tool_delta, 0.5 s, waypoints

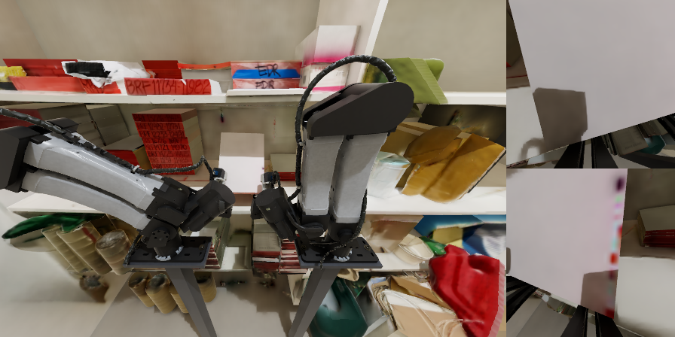R 14 351 411, -37 24 90, 92 20 33, 10. L -94 353 409, 24 40 88, 97 -3 -24, 9. Camera 413, 0 49 87, 100 0 0

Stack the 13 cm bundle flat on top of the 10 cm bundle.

R570491477490524515501 L571493467504519499501
